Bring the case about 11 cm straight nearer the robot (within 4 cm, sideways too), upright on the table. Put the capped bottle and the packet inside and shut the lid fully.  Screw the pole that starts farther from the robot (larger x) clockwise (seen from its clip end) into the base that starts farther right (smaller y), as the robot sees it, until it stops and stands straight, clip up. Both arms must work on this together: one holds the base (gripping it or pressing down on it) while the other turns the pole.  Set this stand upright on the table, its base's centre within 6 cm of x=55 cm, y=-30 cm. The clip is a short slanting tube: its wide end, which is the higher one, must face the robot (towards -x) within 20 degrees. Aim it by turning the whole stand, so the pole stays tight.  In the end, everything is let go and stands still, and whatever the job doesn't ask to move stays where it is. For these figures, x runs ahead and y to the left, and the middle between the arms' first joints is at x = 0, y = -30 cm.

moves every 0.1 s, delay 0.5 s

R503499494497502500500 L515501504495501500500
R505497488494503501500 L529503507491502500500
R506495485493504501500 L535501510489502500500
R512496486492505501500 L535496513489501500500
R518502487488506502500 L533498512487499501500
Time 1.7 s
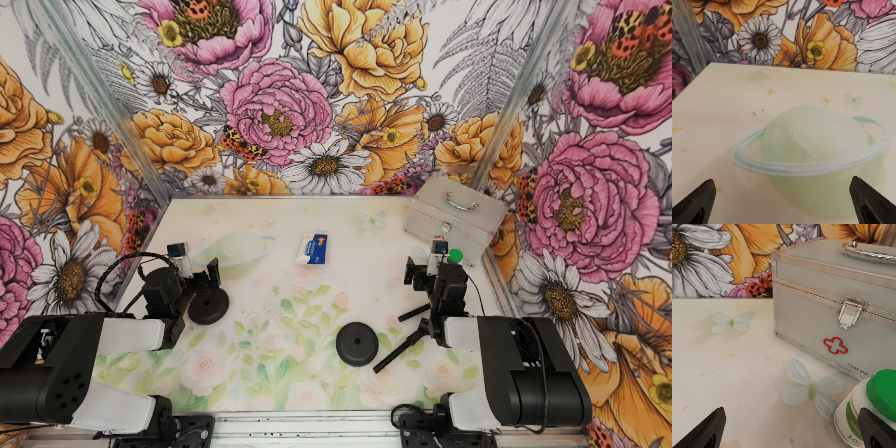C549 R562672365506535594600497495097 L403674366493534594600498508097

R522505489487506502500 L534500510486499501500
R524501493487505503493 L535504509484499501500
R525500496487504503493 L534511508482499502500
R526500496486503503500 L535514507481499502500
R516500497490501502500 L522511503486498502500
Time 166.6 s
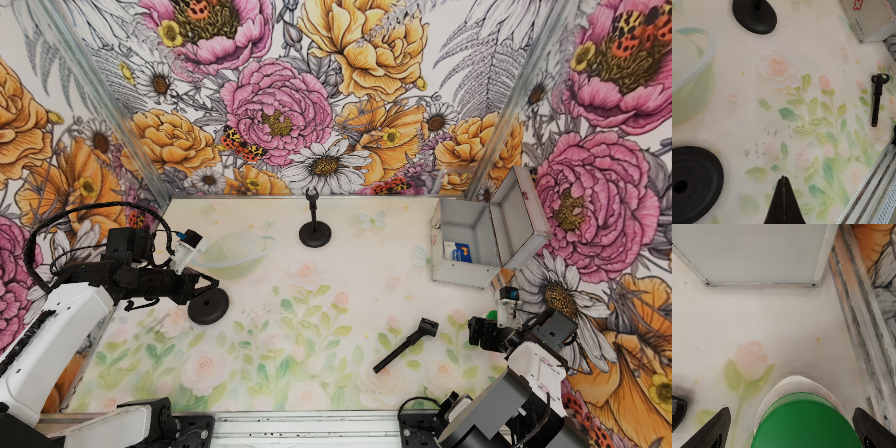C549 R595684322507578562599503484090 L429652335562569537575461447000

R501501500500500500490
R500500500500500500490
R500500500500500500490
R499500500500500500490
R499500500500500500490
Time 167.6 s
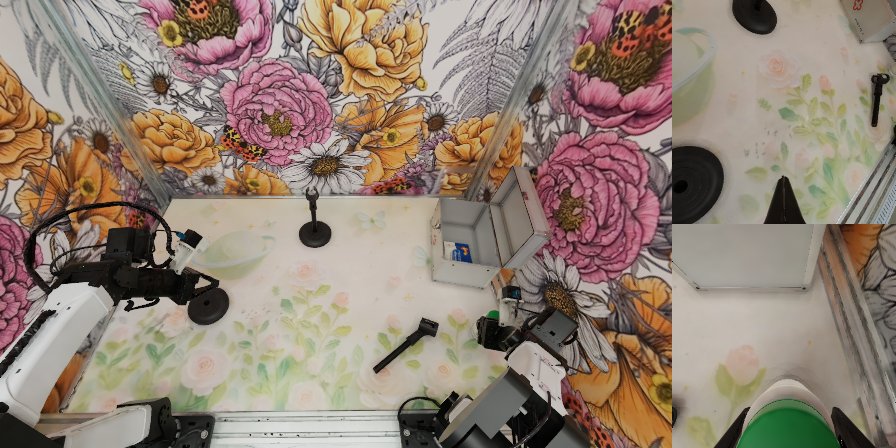C549 R597684322510578562598501482055 L429652335562569537575461447000

R500499500500500500495
R500486501500500500495
R500472501500500500505
R500456511
R502444522
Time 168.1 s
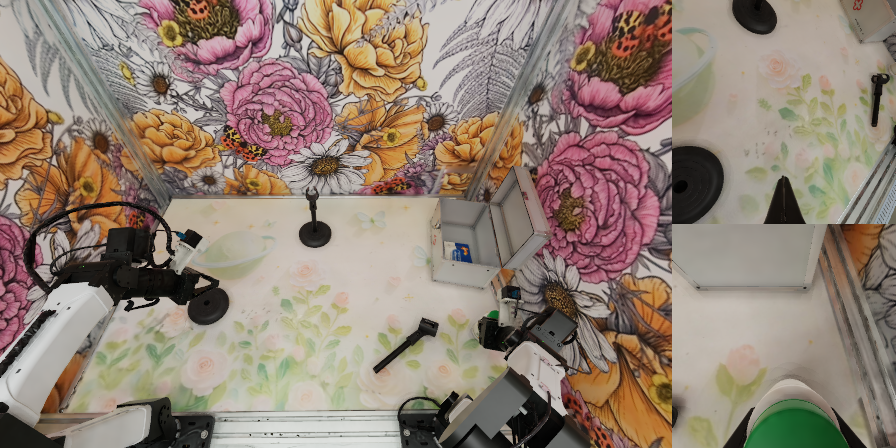C549 R596684322510578562598501482050 L429652335562569537575461447000

R500439533
R498440536
R498444541498504502500
R500448543498505503500
R502459541498506502500
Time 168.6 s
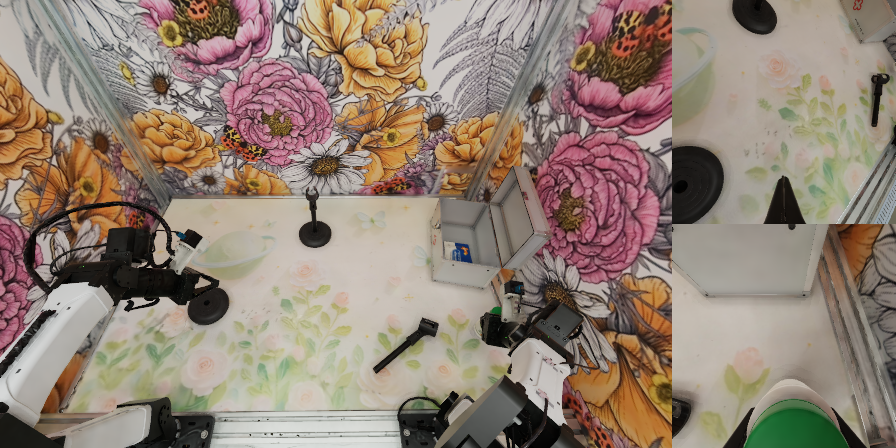C549 R596674325510578562599500483050 L429652335562569537575461447000

R504469537498506502500
R504475535498505501500
R504482525499504501500
R505484529500503500500
R505486533501503500500
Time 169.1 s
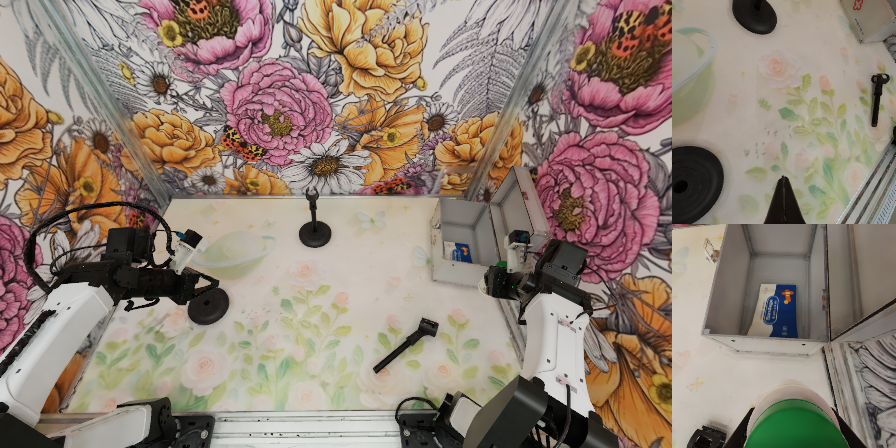C549 R596652344510577563599500485050 L429652335562569537575461447000

R505485544
R505487535502502499500
R506488535502502499500
R508489538502502498500
R508489547503502498500
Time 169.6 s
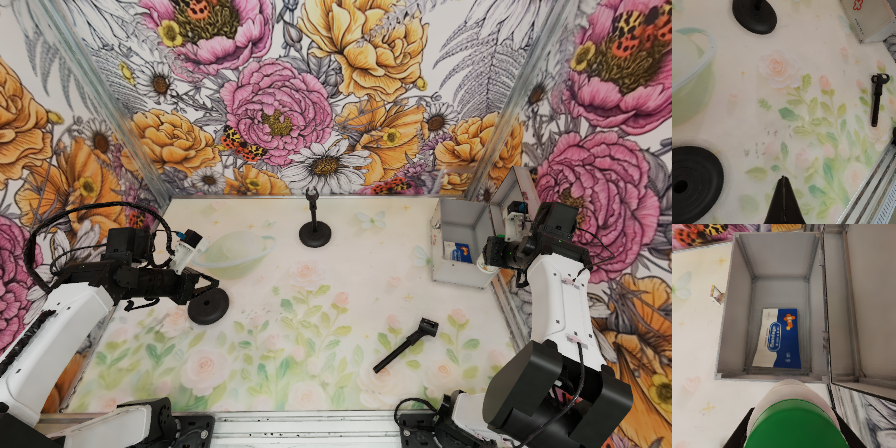C549 R596647356510580560598502482050 L429652335562569537575461447000

R506492537502502498500
R506494536502502499500
R508493539503502499500
R509493547503501498500
R506496537
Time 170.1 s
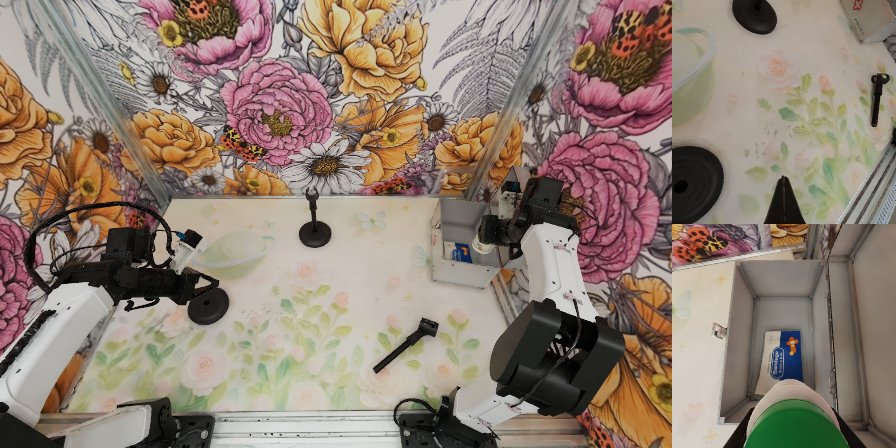C549 R597645371510580559598501481050 L429652335562569537575461447000

R506498535
R506498535
R508497540
R506500535
R504502527
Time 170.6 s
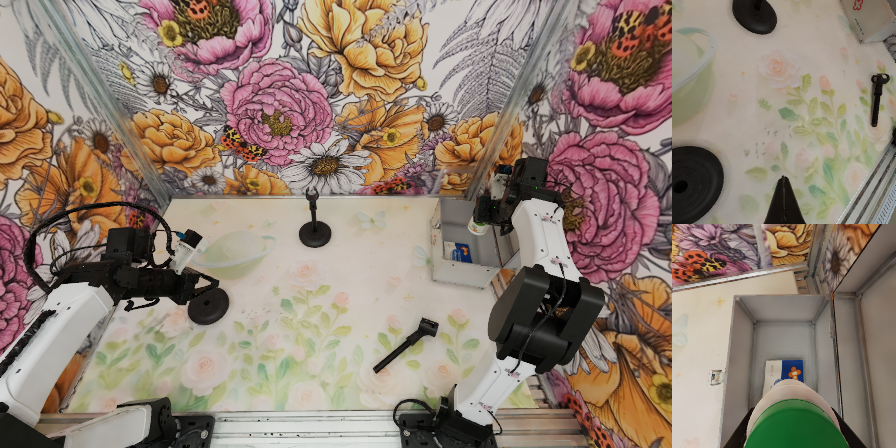C549 R599646387510580560598501481050 L429652335562569537575461447000

R504500522
R504498519
R504498517
R503499514
R503499513
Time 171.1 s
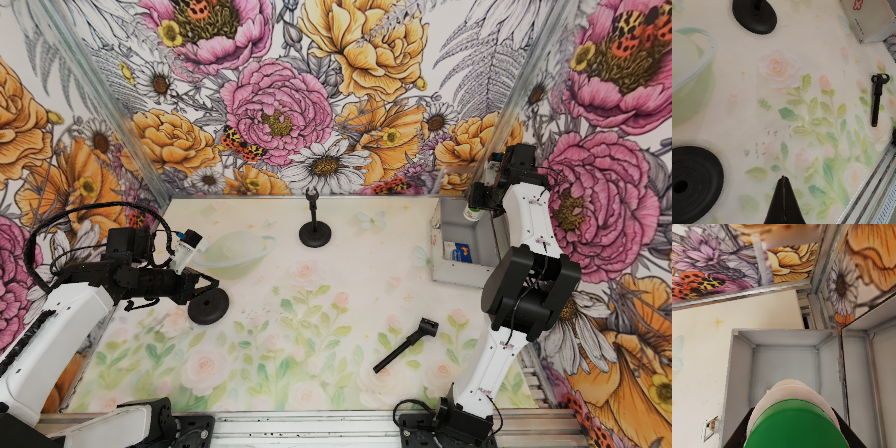C549 R600648399510580560598501481050 L429652335562569537575461447000

R503499513
R503499513
R503499513
R502499509
R502499506
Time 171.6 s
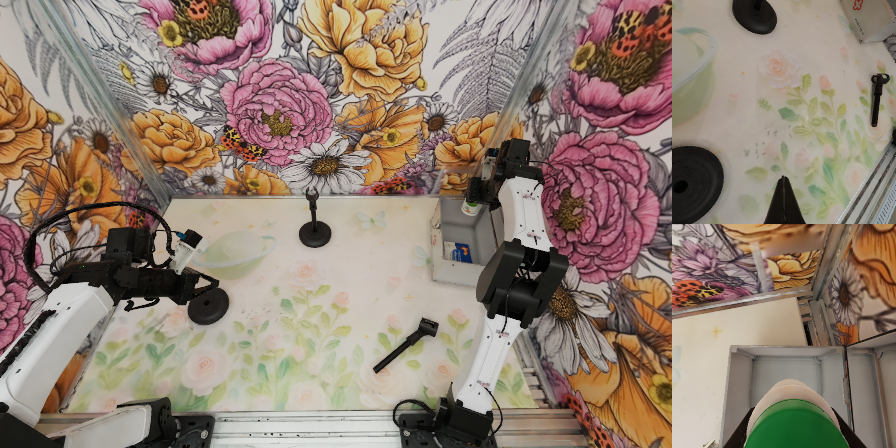C549 R601649405511580560598501481050 L429652335562569537575461447000

R502498504
R502497505
R502497505
R502497505
R502498505
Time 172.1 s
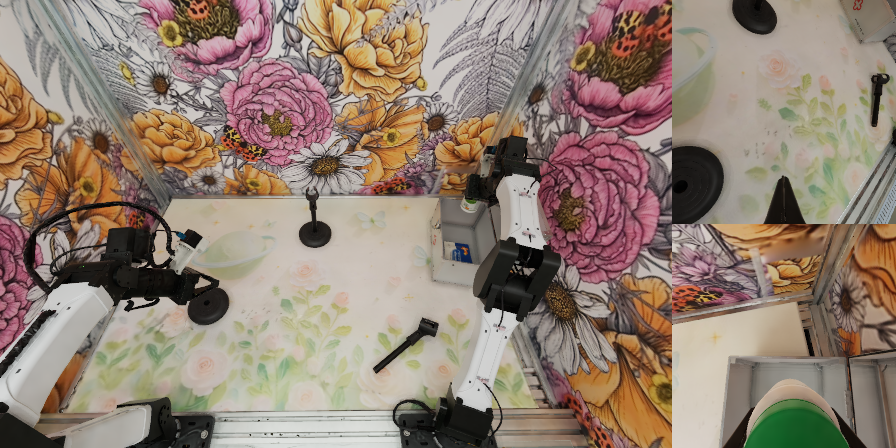C549 R601650407511580559598501481050 L429652335562569537575461447000

R502498504
R501498503
R501498502
R501498502
R501498502
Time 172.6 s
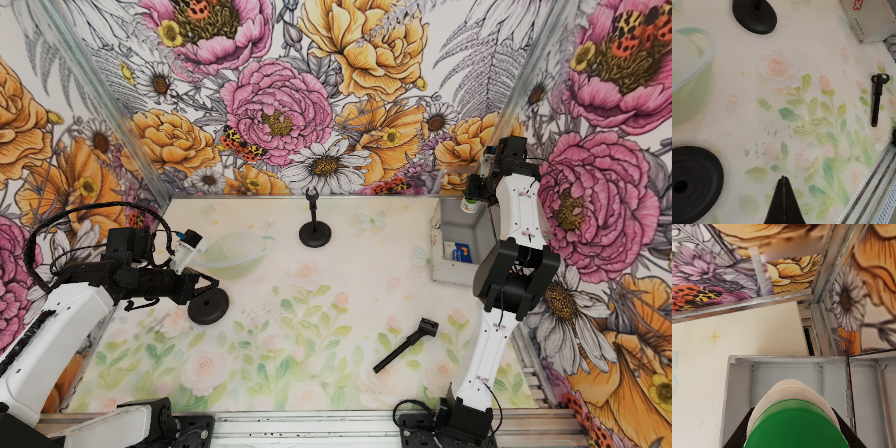C549 R602649408511580559598501481050 L429652335562569537575461447000

R500500501
hold
hold
hold
hold
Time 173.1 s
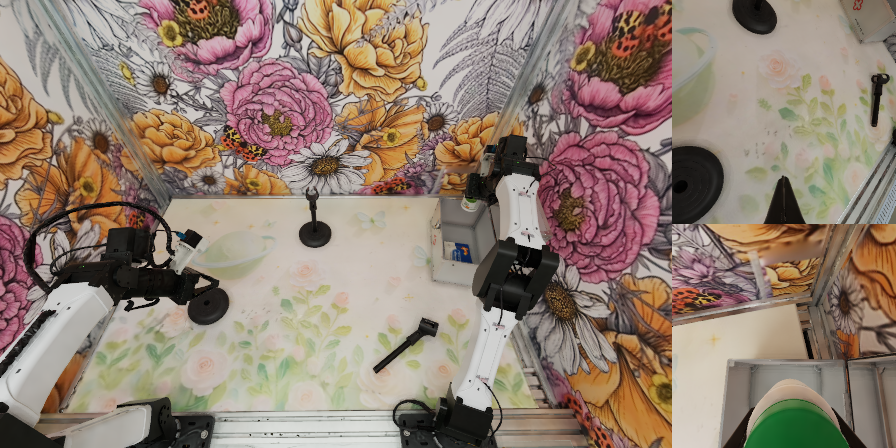C549 R602649408512579560598500480050 L429652335562569537575461447000

hold
hold
R498515499
R497529499
R497539497
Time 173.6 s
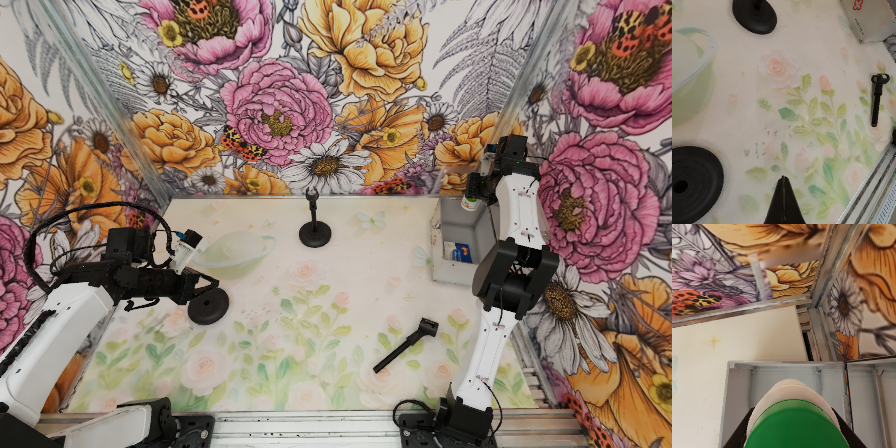C549 R602649409512579561598500480050 L429652335562569537575461447000

R498528499503500499500
R501504504509500498500
R503495508511500497500
R503496508512500497500
R503496507510500497500
R502500505508500498500
R502499506507500498500
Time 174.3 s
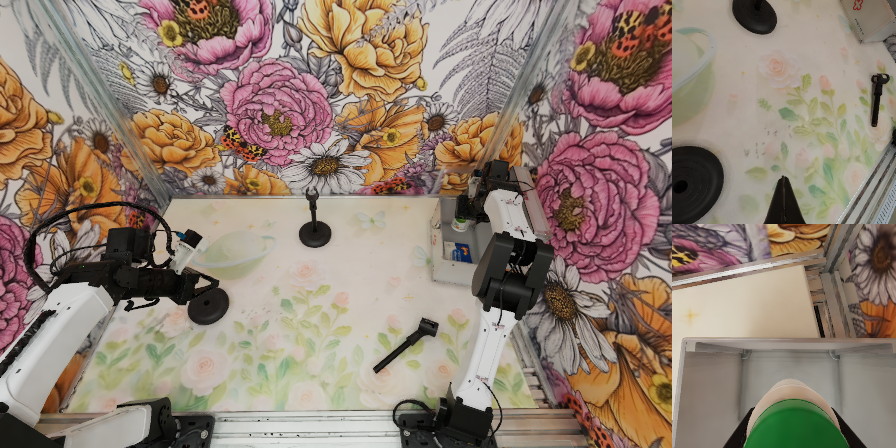C549 R600674406509585552598502481050 L429652335562569537575461447000

R502501505507500498500
R502505503505500499500
R501501502504500499500
R501497501
R500497499501500500526
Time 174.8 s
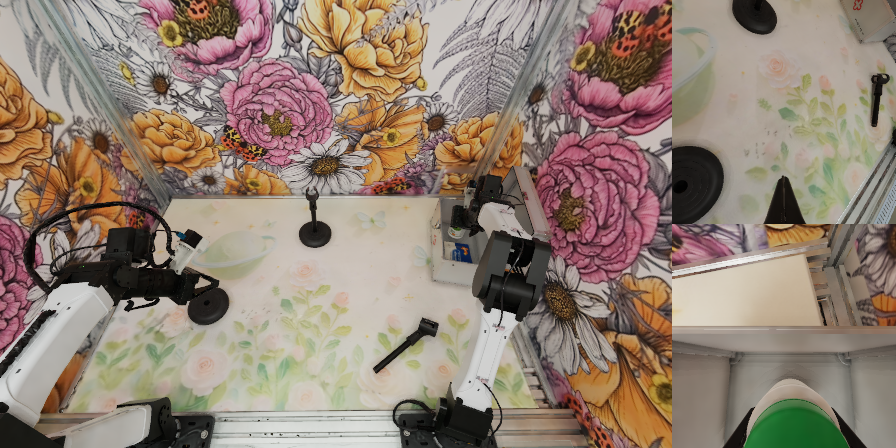C549 R601681407510582557598501480050 L429652335562569537575461447000

R500497498500500500526
R500497497500500500516
R499498496
R499498496
R499497497
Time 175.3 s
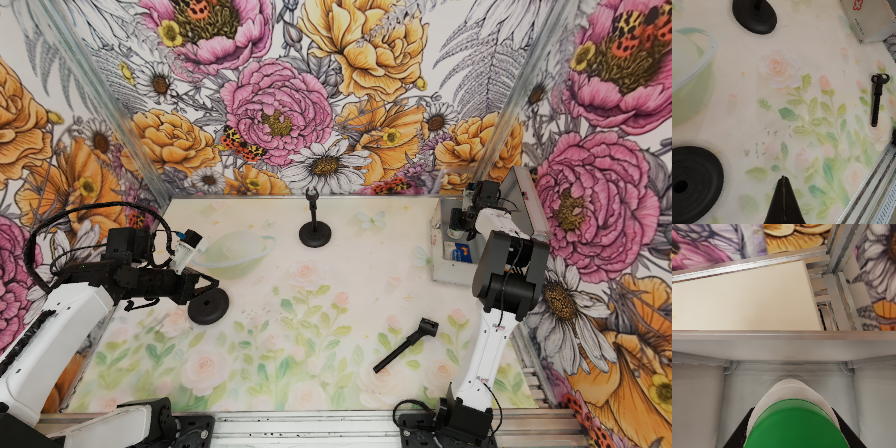C549 R601683409512579560598501480060 L429652335562569537575461447000

R500478499
R500462499
R500446500
R501433502
R496437485504501499500
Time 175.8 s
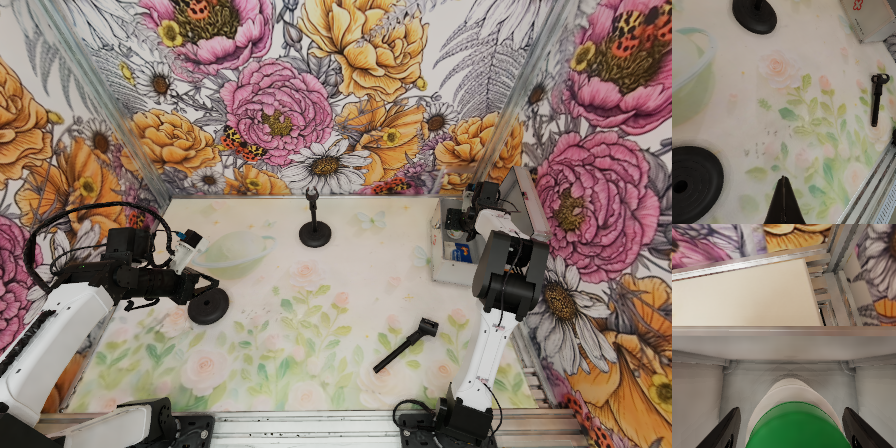C549 R601684408511579560598501480075 L429652335562569537575461447000

R490449467504502500500
R488465454503503500500
R490473456504503500500
R494477462506503499500
R496479465507503499500
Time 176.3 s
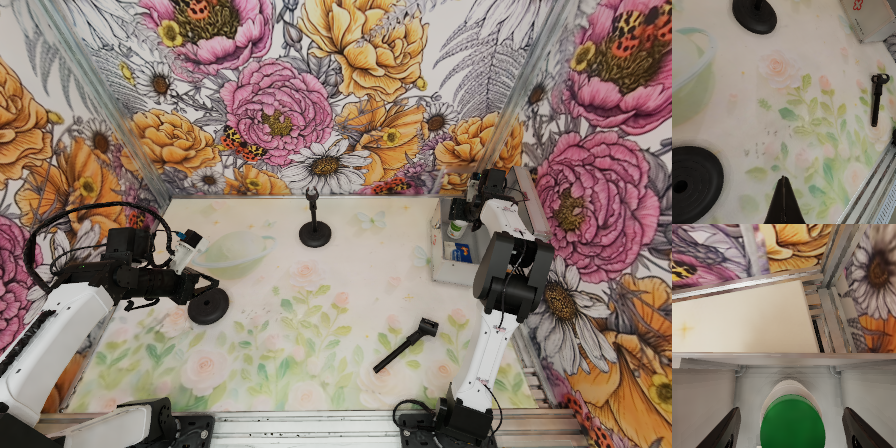C549 R601667409512577563598500480075 L429652335562569537575461447000

R498478465508503499500
R499476466509502499500
R500475465509502498500
R502476464508502499500
R501477464508502499500
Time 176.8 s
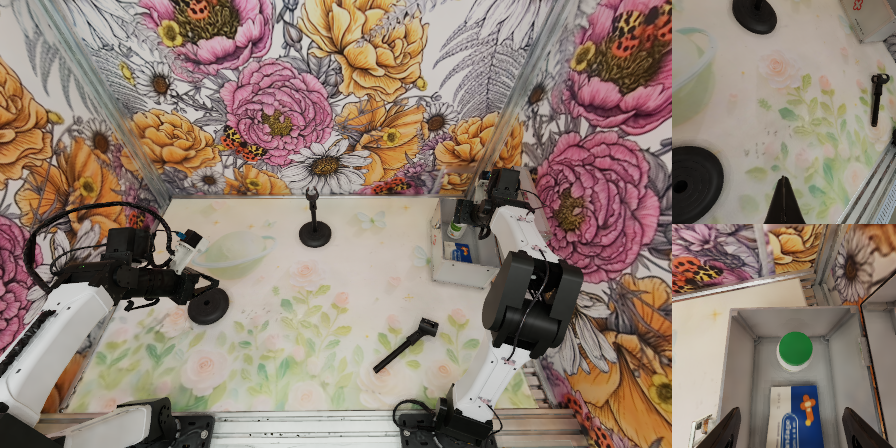C549 R595657390513575564598502478075 L429652335562569537575461447000

R501478464507501499495
R502480463507500499495
R502481463507500500500
R506482462506499500500
R508482463506498499500
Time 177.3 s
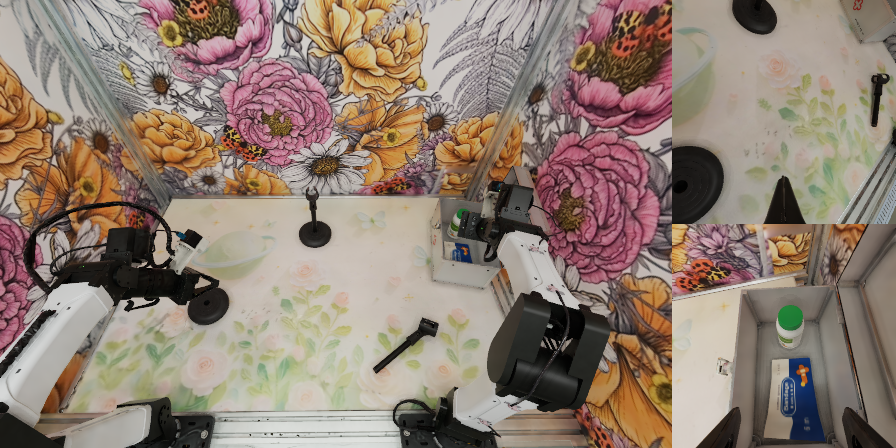C549 R593649374517569570597502476075 L429652335562569537575461447000

R509484464505497499500
R516486470504496500500
R522487476504494500500
R525489482504493500500
R515491490503493500500
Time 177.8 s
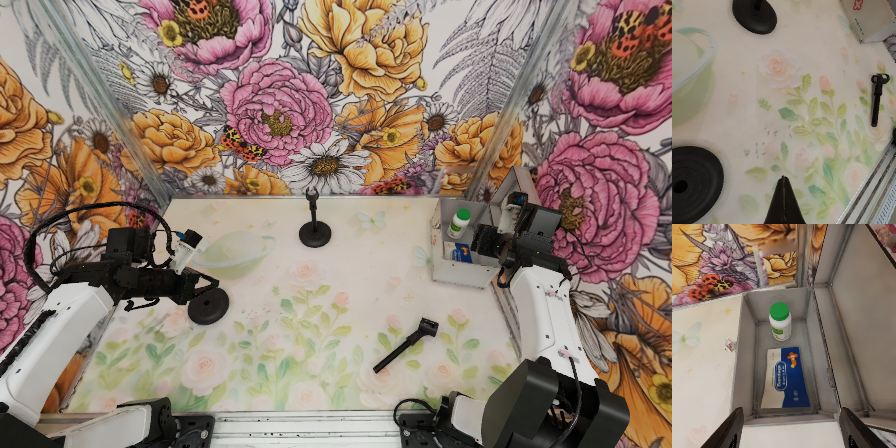C549 R595639358520560577596503472071 L429652335562569537575461447000

R512488498504492500500
R512486502504492499500
R515487503504493499500
R516490502503494500500
R512492503502494500500
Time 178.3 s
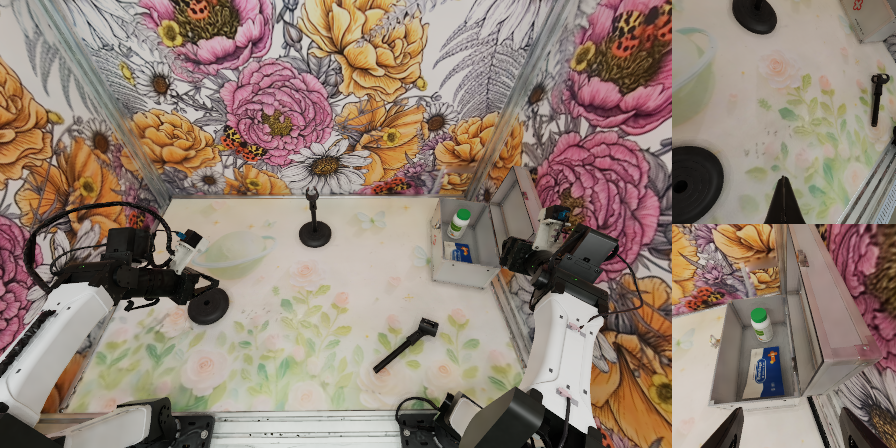C549 R606634346522555580596505471071 L429652335562569537575461447000

R509492503502495500500
R508493502502495500500
R508494502502496500500
R510494502501497500500
R509495502501497500500
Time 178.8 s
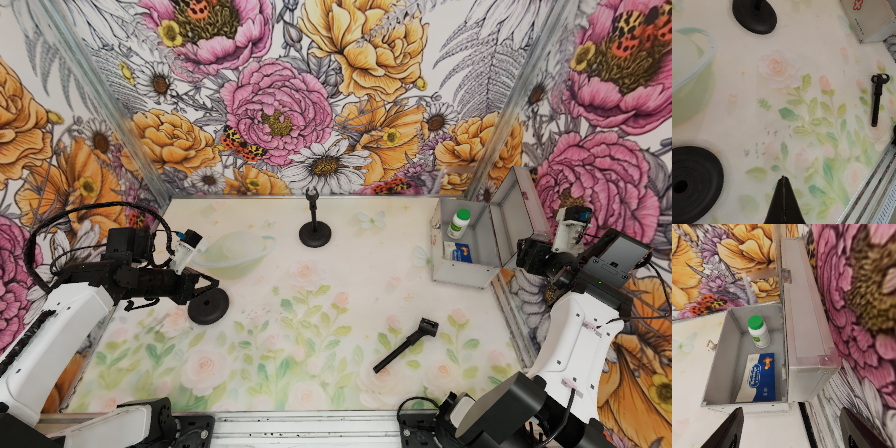C549 R611631346518552584597505476071 L429652335562569537575461447000

R507495502501497500500
R504496502
R503497502
R503497502
R503498502
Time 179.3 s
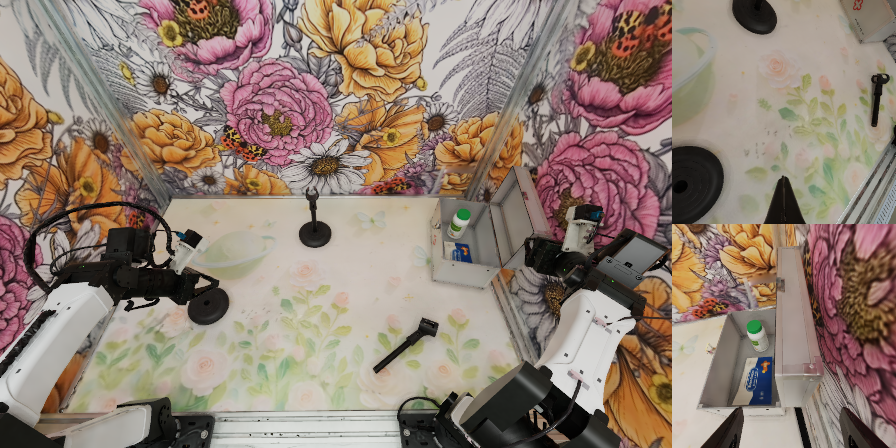C549 R613629346516550585597506478071 L429652335562569537575461447000

R503499502
R502500502
hold
hold
hold
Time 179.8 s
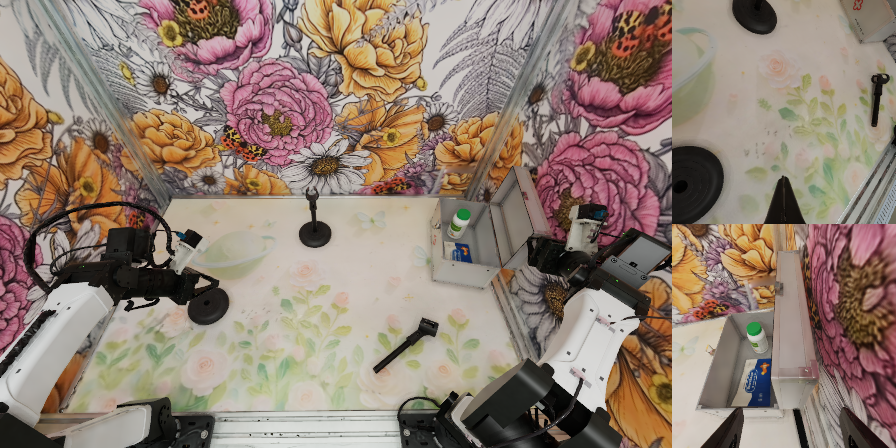C549 R614628346516549586598506479071 L429652335562569537575461447000

hold
hold
hold
R503505510
R505511520
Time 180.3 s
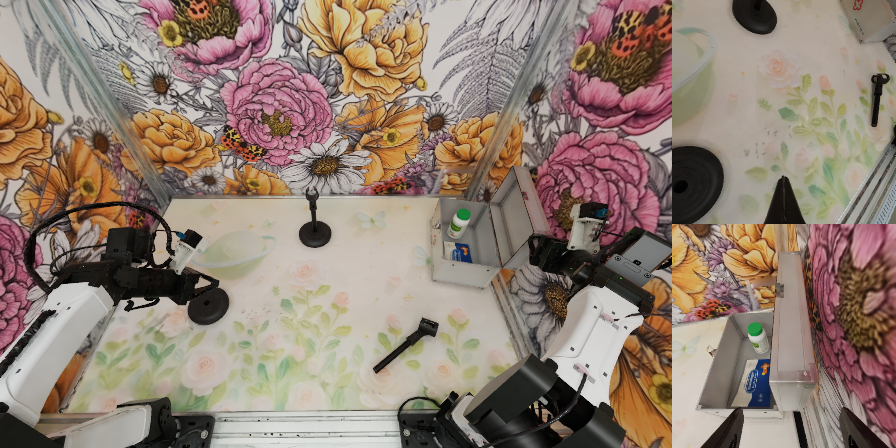C549 R614628347514549586598506480071 L429652335562569537575461447000

R506513526
R506511527
R506507525502502498500
R507505523502503497500
R506503517502503497500
R505499511502503498500
R505496505502503498500
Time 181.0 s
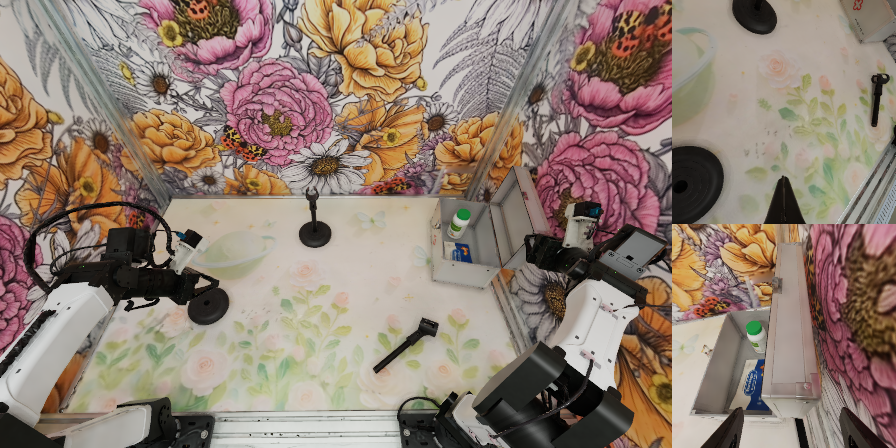C549 R616633352512551585598508482071 L429652335562569537575461447000

R503496504502502498500
R503497503501502499492
R502497503501502499492
R501498503501501499484
R501499503501501499484
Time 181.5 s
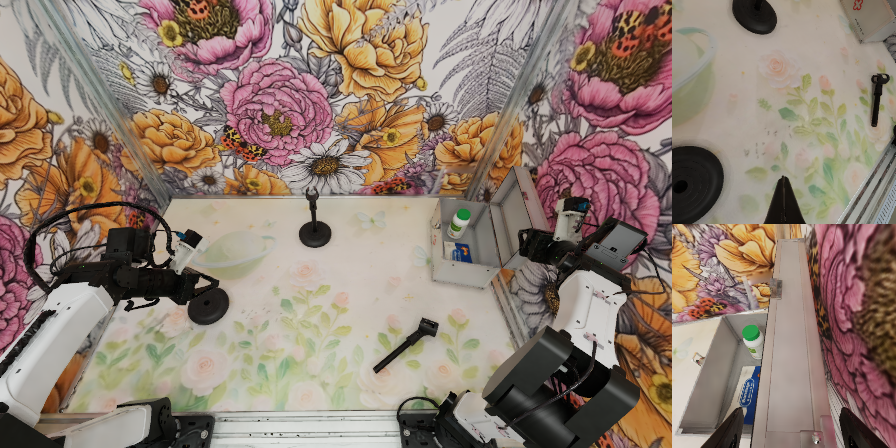C549 R617636357513551585598507481071 L429652335562569537575461447000

R500499502501500499484
R500501500500500500484
R500502499500500500484
R500503499499500501484
R500502499499500501492
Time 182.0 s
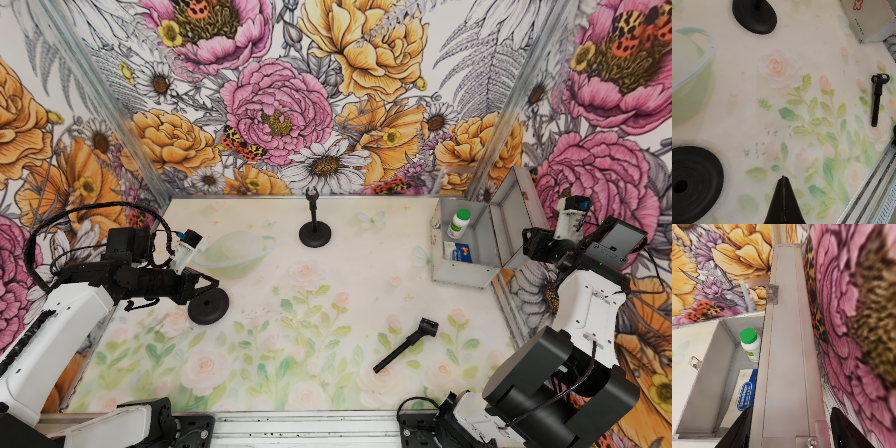C549 R617635358515550586598506480050 L429652335562569537575461447000

R500502499499500501492
R491501501498500493492
R482500503496500485490
R473501504495500477490
R469501503494500473490
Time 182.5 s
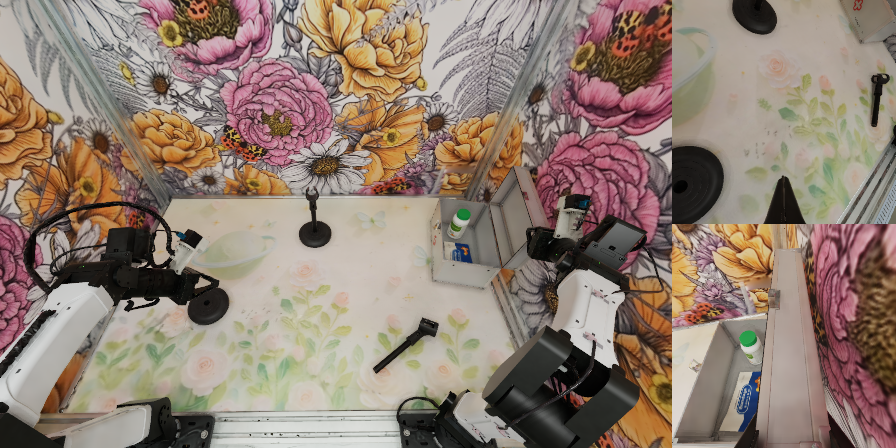C549 R617634358515549586598505480040 L429652335562569537575461447000

R469504501493499471490
R470506501493499472490
R471510498493499471490
R471512496493498471490
R472514493493498471490
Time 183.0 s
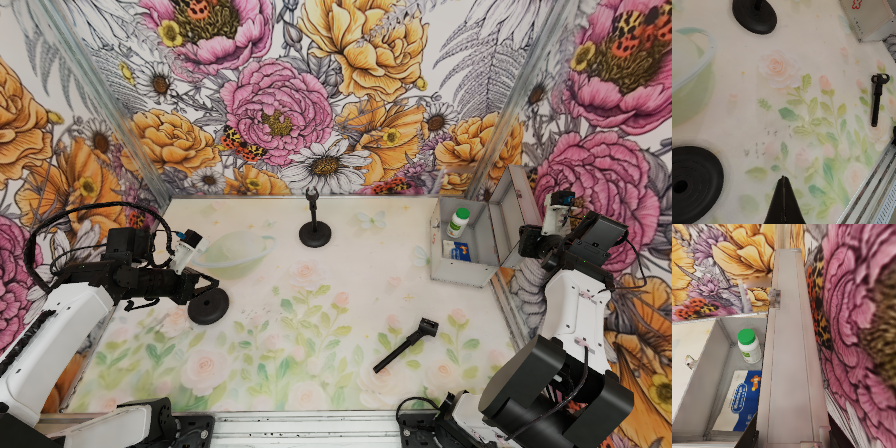C549 R611634360524549584597489479040 L429652335562569537575461447000

R474516490492499472490
R476519488492500472490
R478520486492501472490
R481523485492501472490
R483524484492502472490
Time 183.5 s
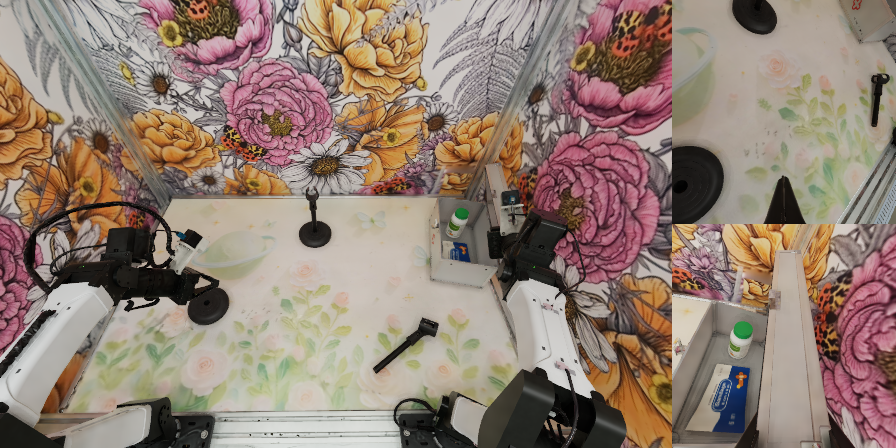C549 R599636362538543582587454483039 L429652335562569537575461447000

R485526484492502472490
R487528484492503471490
R490529486493504471490
R492530488493504471490
R499523491494505479490
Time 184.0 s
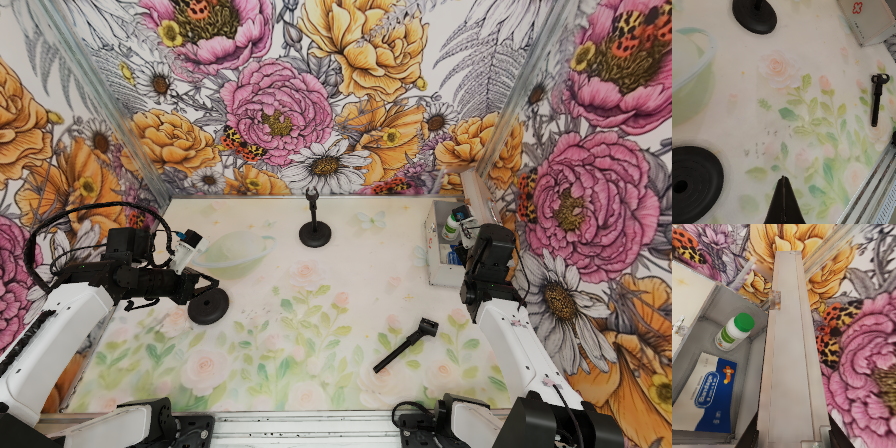C549 R587641361547532582567427490039 L429652335562569537575461447000

R504515491495505487490
R508509491495505493527
R508507491496505495527
R507507491496504497518
R505506493497503498500
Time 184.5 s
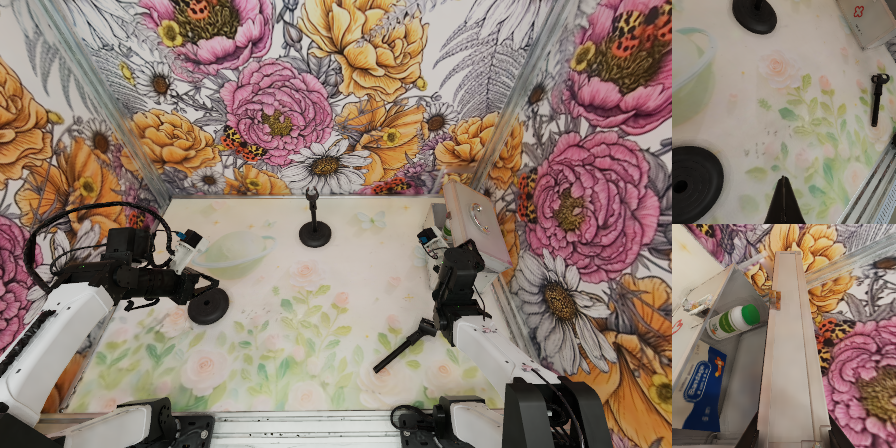C549 R579650359554519582539408495039 L429652335562569537575461447000

R503504495498502499500
R501502497
R493499488
R486496479
R480492479498500500500
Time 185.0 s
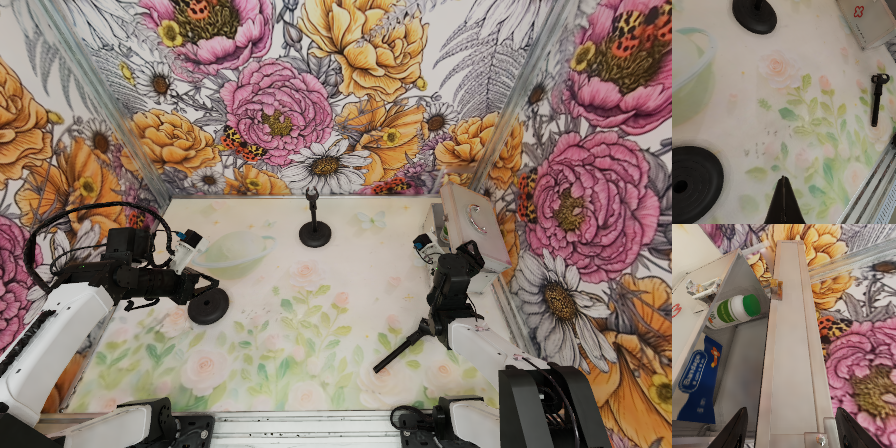C549 R580652358557518580535406497065 L429652335562569537575461447000

R477490486497501501500
R484491506491503501500
R490487524488505501500
R495483530490505501500
R500485531489504501492
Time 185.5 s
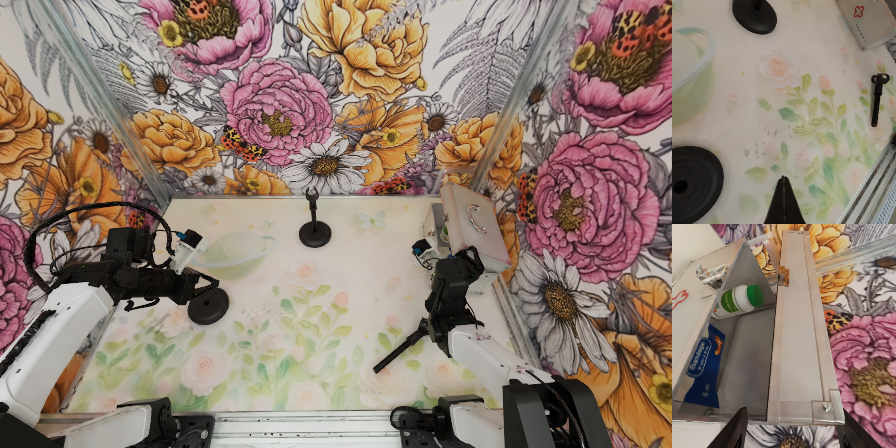C549 R577650352558518580533406497065 L429652335562569537575461447000

R505488530487504500492
R508485532487504500484
R514487534487504500484
R517491532487503500484
R517496530487502500484
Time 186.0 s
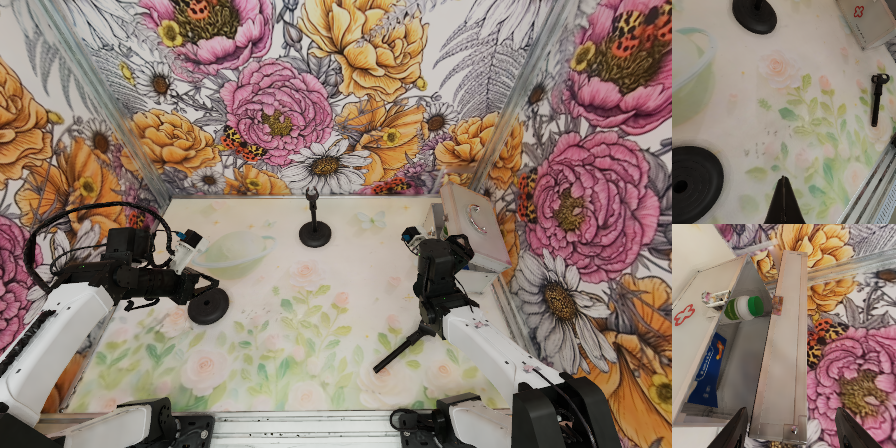C549 R573645360561526575532406507062 L429652335562569537575461447000

R510500520490500501484
R510504516491499500484
R510506514492499500484
R510504517493499501487
R509501516495499501490
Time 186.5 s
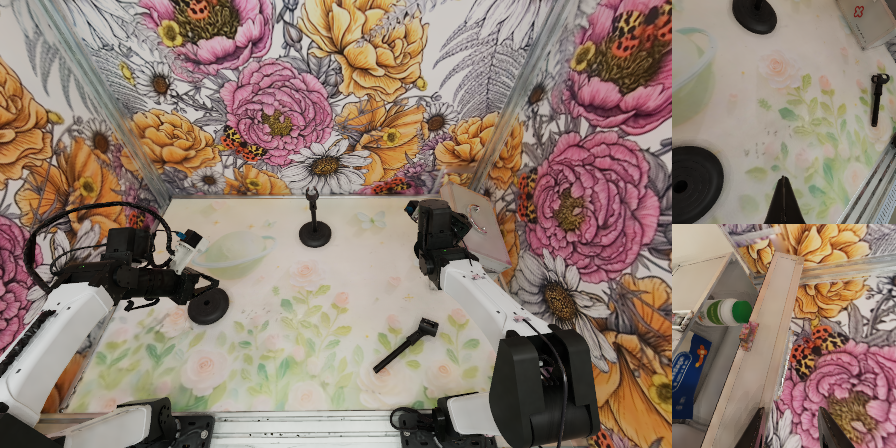C549 R578639373566535567532407518033 L429652335562569537575461447000

R506500514496498501493
R505499512497498501500
R504500512497498501500
R504500513498498501500
R504499513498499501500
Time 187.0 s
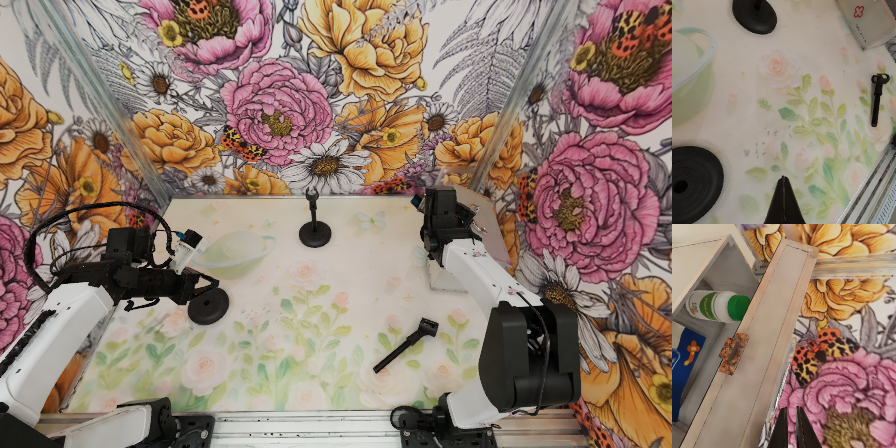C549 R584641378568541561531409527003 L429652335562569537575461447000

R503499511
R502498509
R500498507
R499498506
R499497507
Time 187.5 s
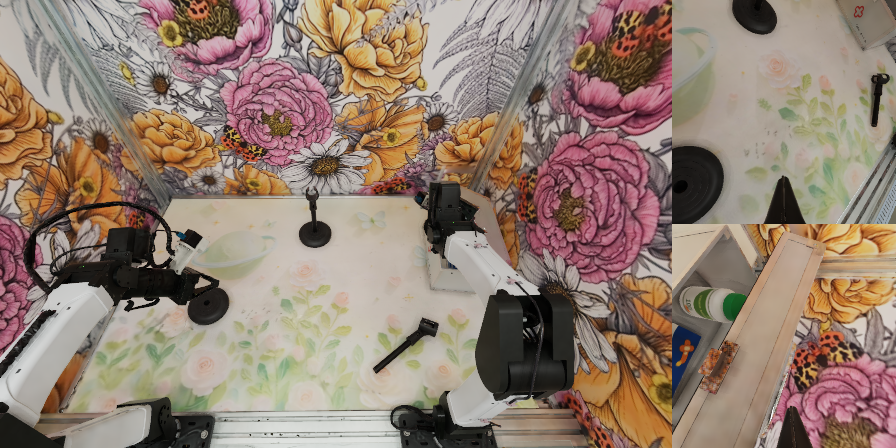C549 R586642381568543559531410531000 L429652335562569537575461447000

R499497507
R499498505
R499500503
R500501501
hold
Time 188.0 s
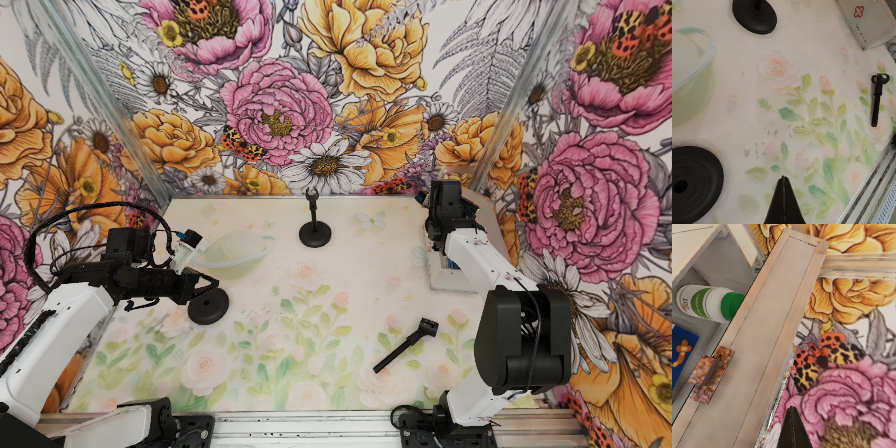C549 R587642381568544559531410531000 L429652335562569537575461447000

hold
hold
hold
hold
R494507502
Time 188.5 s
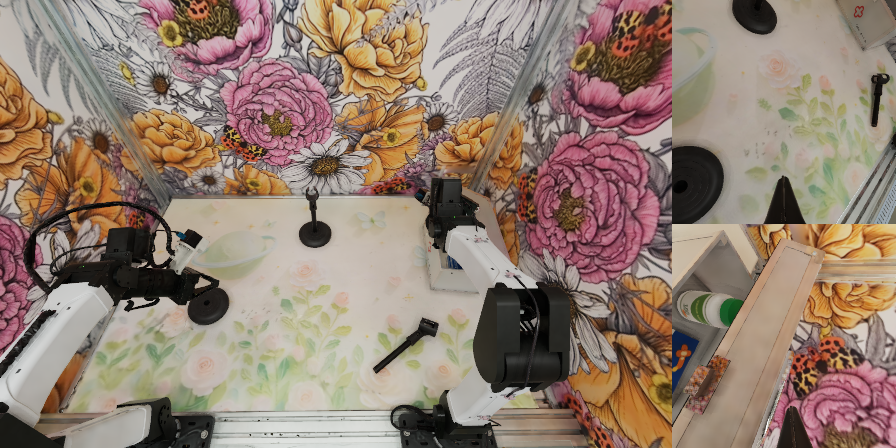C549 R587642383567544560531410532000 L429652335562569537575461447000

R488514504500499500500
R483521505
R480525505
R479528504501499500500
R479531503
R483530501
R486527500
R491523498
R494520497
